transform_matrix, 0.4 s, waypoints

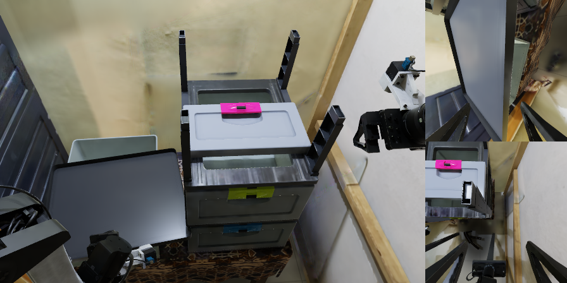R 275 -359 573, 49 1 -87, 1 -100 0, 95. L 259 196 206, 73 1 -68, -68 -8 -73, 83. Camera -79 3 980, 66 -9 -74, -9 -100 4
right matrix: 0.870 0.015 0.493 0.275 0.012 -1.000 0.008 -0.359 0.493 -0.001 -0.870 0.573; gripper: 0.095
left matrix: 0.062 -0.679 0.731 0.259 -0.997 -0.080 0.010 0.196 0.051 -0.730 -0.682 0.206; gripper: 0.083

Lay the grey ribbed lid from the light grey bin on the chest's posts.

left matrix: 0.042 -0.582 0.812 0.311 -0.998 -0.060 0.009 0.183 0.043 -0.811 -0.583 0.161; gripper: 0.082
